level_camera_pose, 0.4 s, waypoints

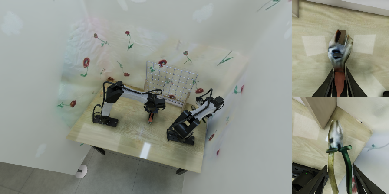R 404 866 451, 2 97 26, 99 -6 15, 56. L 57 938 530, 10 96 27, 97 -3 -25, 26. Camera 989, 0 81 58, 100 0 0
R601716363502597526599494515056 L514734382510596527597497475026

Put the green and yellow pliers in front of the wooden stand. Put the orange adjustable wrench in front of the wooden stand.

R590706358509598518597487520015 L512744384505595532597502478000
